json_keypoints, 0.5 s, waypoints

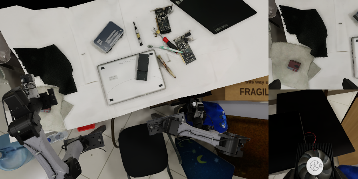R 45 -440 174, 79 -20 -59, -24 -97 0, 56. L 274 281 633, 49 2 -87, 1 -100 -2, 92. Camera 144 -79 1554, 6 -2 -100, -23 -97 0
{"right": {"points": [-49.1, -416.8, 244.4, 54.4, -403.5, 174.1, 35.9, -477.0, 173.8]}, "left": {"points": [215.4, 278.3, 738.1, 274.2, 225.1, 632.1, 273.5, 337.0, 634.6]}}

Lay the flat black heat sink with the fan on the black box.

{"right": {"points": [-22.5, -413.9, 198.1, 80.1, -400.5, 130.4, 70.9, -459.8, 131.3]}, "left": {"points": [215.3, 278.3, 738.2, 274.2, 225.0, 632.2, 273.5, 337.0, 634.7]}}
